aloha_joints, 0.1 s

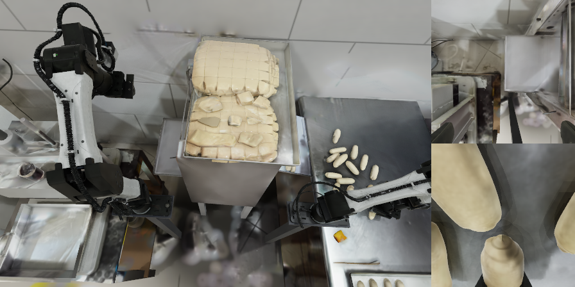R joints -78 137 59 -14 1 -54, 62 -620 20, -2 3 -100, -41 -91 -2, 21. L joints 14 77 97 -84 5 12, 273 363 487, 45 2 -89, 1 -100 -2, 94. Camera -183 43 1047, 46 2 -89, 5 -100 0
[0.243, 1.345, 1.695, -1.461, 0.090, 0.213, 1.00, -1.368, 2.383, 1.031, -0.251, 0.014, -0.945, 0.23]

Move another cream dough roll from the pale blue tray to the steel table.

[0.243, 1.345, 1.695, -1.461, 0.090, 0.213, 1.00, -1.375, 2.401, 1.038, -0.228, 0.016, -0.961, 0.41]
